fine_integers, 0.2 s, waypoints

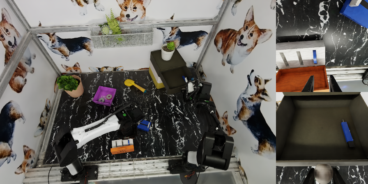R 402 -348 183, 80 19 -58, 23 -97 0, 29. L 153 13 113, -8 -9 -99, 6 -99 8, 26. Camera -110 -26 954, 56 -3 -83, -6 -100 -1
40213,-34804,18268,-26833,-3170,-13905,2894,15256,1255,11314,30504,920,-1339,2638

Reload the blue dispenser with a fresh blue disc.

40199,-34806,18272,-26850,-3170,-13890,1848,14431,2166,10755,31483,1246,-1547,2552
